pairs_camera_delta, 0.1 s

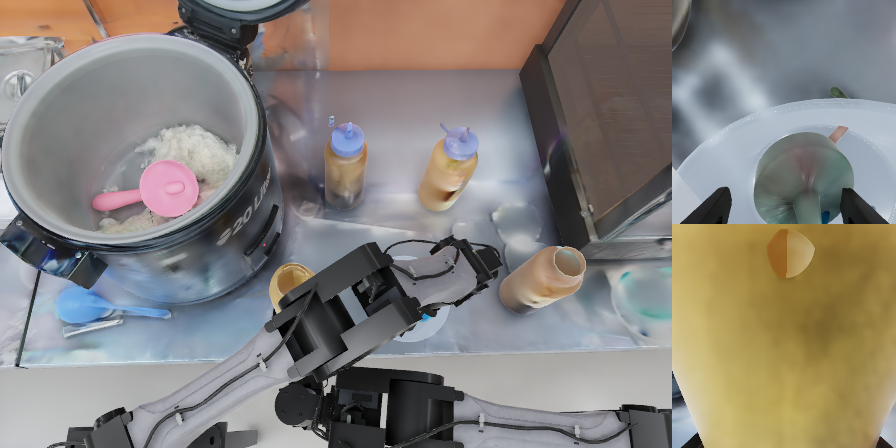R -68 153 829, -14 -89 44, 99 -12 7, 74. L 102 149 856, -33 30 89, 61 -66 45, 69. Camera 885, 2 -40 -92

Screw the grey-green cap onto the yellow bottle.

R: position x=+0 y=+0 z=+0 grip=-40 | L: position x=+0 y=-3 z=+17 rotation rx=+0.4 ry=+1.7 rz=-0.2 grip=-1
